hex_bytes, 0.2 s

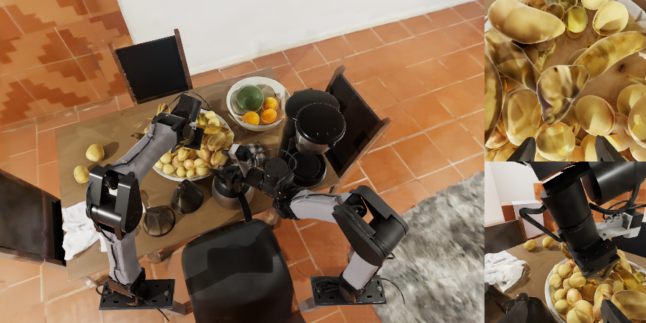R -65 729 428, -89 2 45, 45 1 89, 65. L -179 811 565, -4 88 47, 98 12 -14, 52. Camera 934, 0 86 51, 100 0 0

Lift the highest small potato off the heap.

8008008008008008004D27FE8068357F77FC8066FB
